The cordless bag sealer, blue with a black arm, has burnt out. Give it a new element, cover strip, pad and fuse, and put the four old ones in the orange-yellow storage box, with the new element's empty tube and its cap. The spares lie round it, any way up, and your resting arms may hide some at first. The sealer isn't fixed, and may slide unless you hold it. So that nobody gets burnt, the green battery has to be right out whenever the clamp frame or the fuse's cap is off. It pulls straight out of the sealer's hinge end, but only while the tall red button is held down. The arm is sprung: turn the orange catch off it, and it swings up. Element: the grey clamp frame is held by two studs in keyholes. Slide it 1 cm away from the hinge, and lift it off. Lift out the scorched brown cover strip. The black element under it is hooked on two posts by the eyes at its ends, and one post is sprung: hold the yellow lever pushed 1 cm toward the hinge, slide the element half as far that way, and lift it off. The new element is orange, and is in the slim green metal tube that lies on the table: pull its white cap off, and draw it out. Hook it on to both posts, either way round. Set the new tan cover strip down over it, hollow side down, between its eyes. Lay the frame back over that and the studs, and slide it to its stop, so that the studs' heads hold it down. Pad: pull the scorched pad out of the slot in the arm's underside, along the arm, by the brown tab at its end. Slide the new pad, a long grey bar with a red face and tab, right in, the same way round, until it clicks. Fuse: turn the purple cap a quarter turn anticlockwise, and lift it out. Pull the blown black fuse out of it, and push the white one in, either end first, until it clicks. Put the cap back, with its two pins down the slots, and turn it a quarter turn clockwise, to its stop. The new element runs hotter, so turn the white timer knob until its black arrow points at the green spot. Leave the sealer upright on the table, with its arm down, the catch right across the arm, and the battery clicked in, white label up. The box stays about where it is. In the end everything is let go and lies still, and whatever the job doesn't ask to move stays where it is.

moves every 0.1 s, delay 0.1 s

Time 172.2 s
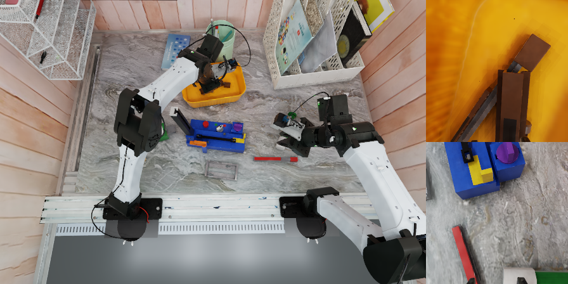C572 R555670310448582521539501592029 L500692374514595529547519414028

L489501490494499505500
L490484486493499505500
L491466485493500504500
L498447490497497501500
L502438490499495499500
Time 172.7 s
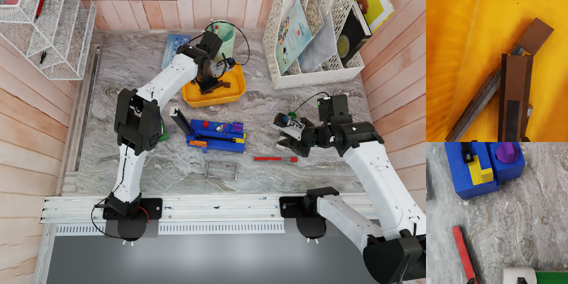C572 R555670310448582521539501592029 L498685373511596526548517414028

L505452470495493501500
L507470449490491503500
L510490428484491505500
L515490418484491505500
L515493417485491504500
